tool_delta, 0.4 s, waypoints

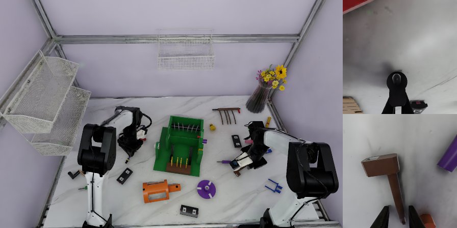R 359 862 409, -3 100 -1, -39 0 92, 25. L -190 854 461, -8 97 -22, 86 -4 -50, 9. Camera 878, 0 77 64, 100 0 0

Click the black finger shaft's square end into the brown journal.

R501500500500500500475 L500500500500500500491
